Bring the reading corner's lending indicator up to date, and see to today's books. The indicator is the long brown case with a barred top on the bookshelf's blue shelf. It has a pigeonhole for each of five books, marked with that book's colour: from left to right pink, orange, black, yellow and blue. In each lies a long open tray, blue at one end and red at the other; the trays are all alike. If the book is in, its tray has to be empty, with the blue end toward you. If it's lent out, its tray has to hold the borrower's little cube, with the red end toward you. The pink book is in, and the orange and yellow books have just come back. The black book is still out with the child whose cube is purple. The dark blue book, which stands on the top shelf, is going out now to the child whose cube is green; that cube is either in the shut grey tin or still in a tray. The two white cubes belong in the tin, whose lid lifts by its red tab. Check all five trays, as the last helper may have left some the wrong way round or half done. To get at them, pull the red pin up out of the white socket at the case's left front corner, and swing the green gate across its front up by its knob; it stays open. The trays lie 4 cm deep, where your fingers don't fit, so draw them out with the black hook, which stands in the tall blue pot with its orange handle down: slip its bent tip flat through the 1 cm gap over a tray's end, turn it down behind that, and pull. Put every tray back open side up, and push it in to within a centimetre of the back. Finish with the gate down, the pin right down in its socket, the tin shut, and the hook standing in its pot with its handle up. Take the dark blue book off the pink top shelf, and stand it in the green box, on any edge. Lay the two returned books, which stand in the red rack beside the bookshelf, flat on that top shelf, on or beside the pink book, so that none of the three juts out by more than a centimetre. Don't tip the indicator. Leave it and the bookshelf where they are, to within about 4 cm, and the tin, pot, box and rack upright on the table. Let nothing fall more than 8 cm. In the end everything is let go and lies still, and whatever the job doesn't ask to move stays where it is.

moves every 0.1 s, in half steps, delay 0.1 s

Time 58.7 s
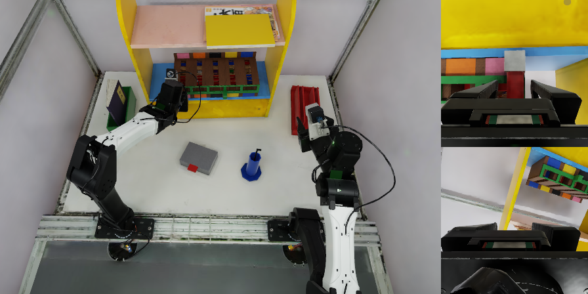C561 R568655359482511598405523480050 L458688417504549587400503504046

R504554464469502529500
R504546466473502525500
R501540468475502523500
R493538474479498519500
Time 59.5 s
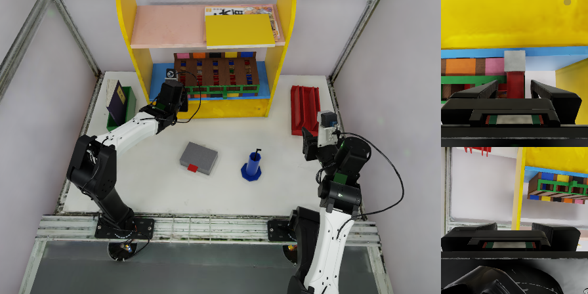C561 R573661353486522597401504485050 L458688417504549587400503504046

R489530478485498515500
R487526483486496511500
R489524486486496509500
R491524486488498507500
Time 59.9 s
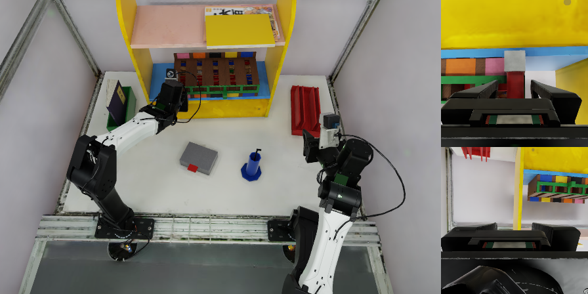C561 R573662352486523596401500485050 L458688417504549587400503504046

R491524488488498507500
R491526488488498507500
R491526488488498507500
R491526488488498507500
R491526488488498507500
R493526488488498507500
R493526488488498507500
R492522490488498507500
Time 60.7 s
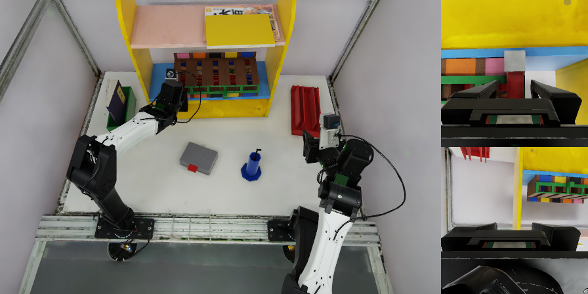C561 R573662352485524596401500485050 L458688417504549587400503504046

R494520492490498504500
R494518492490498504500
R498518492492500504500
R496516492492500504500
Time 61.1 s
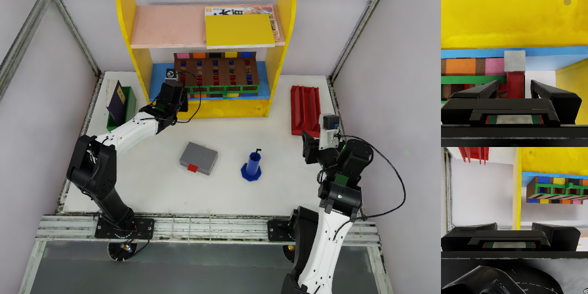C561 R572662351485525596401499485050 L458688417504549587400503504046

R496516492492498504500
R496516492492498504500
R494516492492498504500
R494516494492498502500
R494516494492498502500
R496516494492500502500
R496516494492500502500
R498516494492500502500
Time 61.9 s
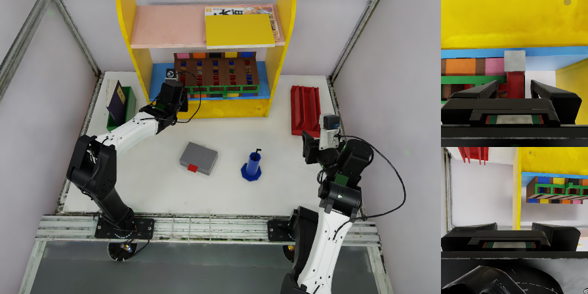C561 R572663351484525596401498484050 L458688417504549587400503504046

R498516494492500502500
R498516494492500502500
R498516494492500502500 L500500500500500500494
R500516494492500502500 L500500500500500500494
R498516494492500502500 L500500500500500500488
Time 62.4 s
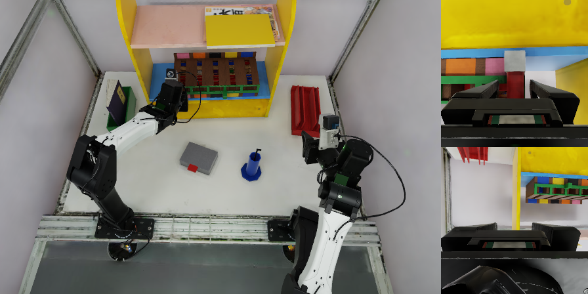C561 R572663351484525596401498484050 L458688417504549587400503504042

R498516494492500502500 L500500500500500500488
R496516492492500504500 L500500500500500500488
R500516494492500502500 L500500500500500500488
R498516494492500502500 L500500500500500500488
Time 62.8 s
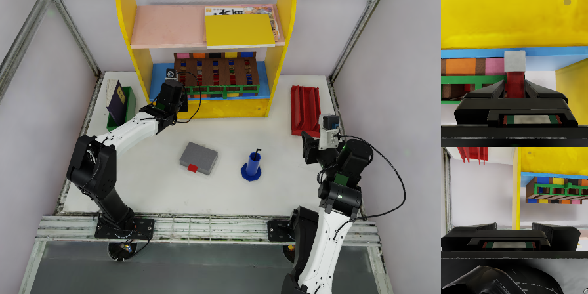C561 R572663351484525596401498484050 L458688417504549587400503504025

R498516494492500502500 L500500500500502500488
R496516494492500502500 L500500500500502500494
R498516494492500502500 L500500500500500500494
R500516494492500502500 L500482498500500498494
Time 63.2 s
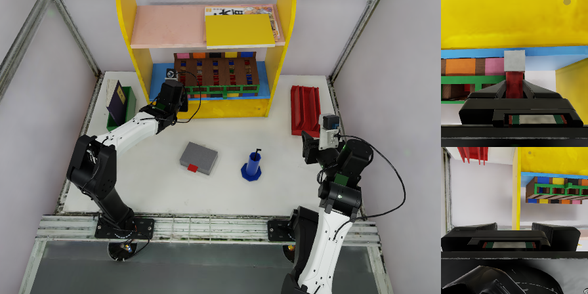C561 R572663351484525596401498484050 L458688417504549587400502504022

R498516494492500502500 L500464496500500498504
R498516492492500502500 L500466496
R496516494492500504500 L500458494
R498516494492500502500 L498454492
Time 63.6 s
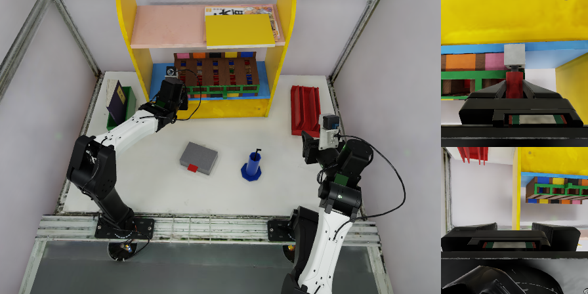C561 R572663351484525596401498484050 L459685417504550587400502504022

R498516494492500502500 L498448492
R498516494492500502500 L498456492
R498516492492500502500 L495460488
R498516494492500502500 L495462488
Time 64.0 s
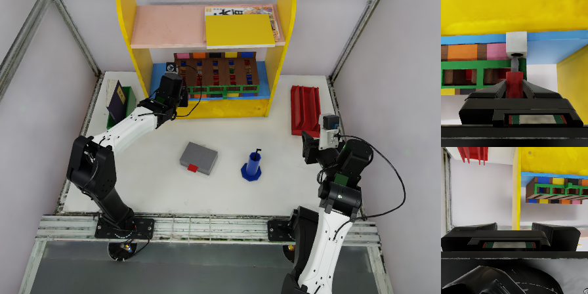C561 R572663351484525596401498484050 L459682418505550586400502504022

R498516494492500502500 L493458488
R498516494492500502500 L493458486
R498516494492500502500 L493458486
R498516494492500502500 L493456486
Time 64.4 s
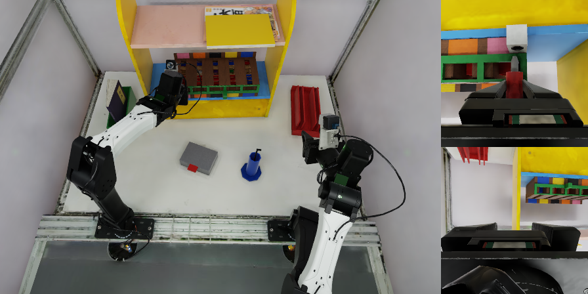C561 R572663351484525595401498484050 L459679418505550586400502504022

R500514494494500502500 L493462486
R500510496 L493466486
R500506496 L493472486
R498504498 L493474486
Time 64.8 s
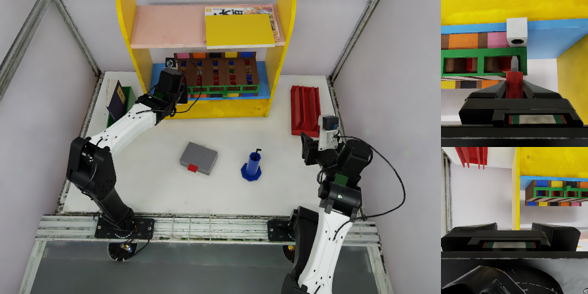C561 R572664351484527595401497484050 L459677418505550586400502504022

R498504498 L493474486
L493474486
L493474486
L493474486
L493474486
L493474486
L493478488
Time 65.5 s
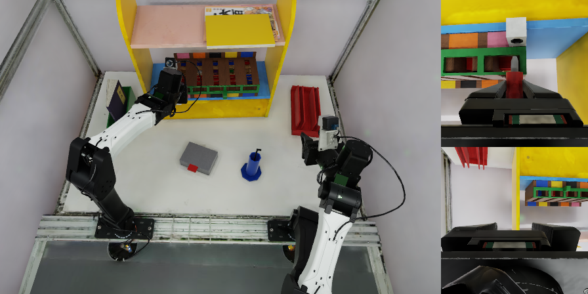C561 R572664351484527595401497484050 L459676417505550586400502504022

R498504500 L496488494
R498504500
R500504500 L500510500
L500508500
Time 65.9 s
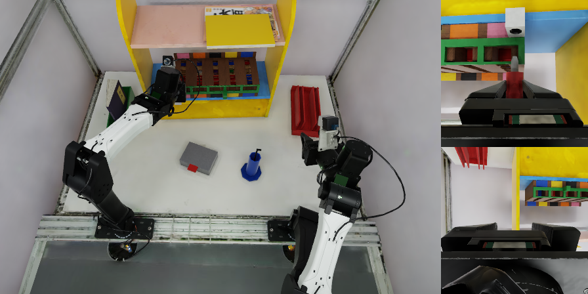C561 R572664351484527595401497484050 L458673416505548587400503504022

L500508500
L500508500
L500508500
L500508500
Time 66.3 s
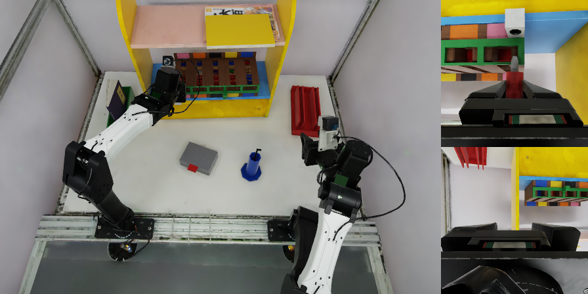C561 R572664351484527595401496484050 L458673416505548587400503504022

L500508502
L500508502
L500508502
L483500479
L464492456
L464492454
L451500446
L445516446
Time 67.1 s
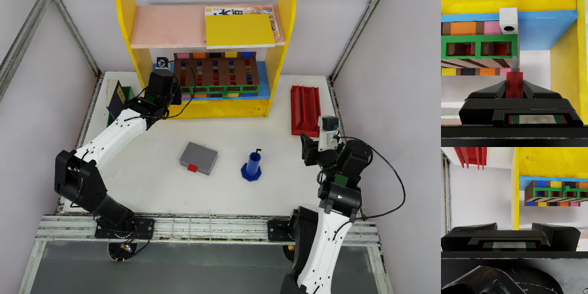C561 R572664351484527595401496484050 L455668410506546588400505504022

L441534441490500506500
L439548447492500506500
L442560455494500506500
L448568466494500504500
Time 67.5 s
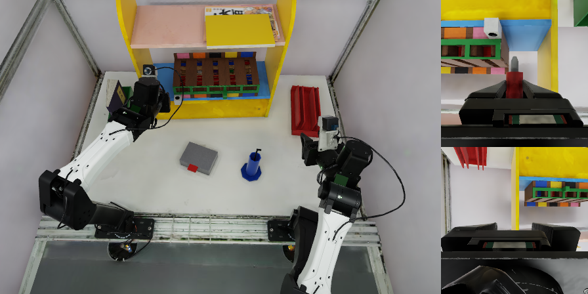C561 R572664351484528595401496484050 L445670401504547588400505503022

L453572476496502504500
L455570482
L457566484502502502500
L457564484
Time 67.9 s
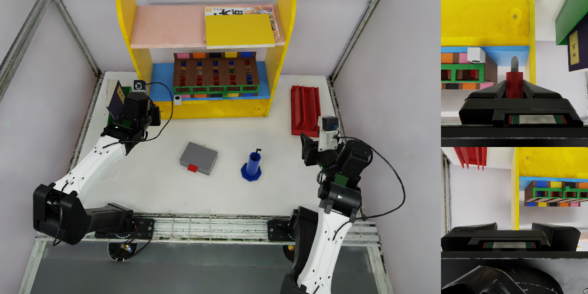C561 R572664351484528595401496484050 L437679396502550586400503501022

L459562486
L455564484504502500500
L453566484
L455566484
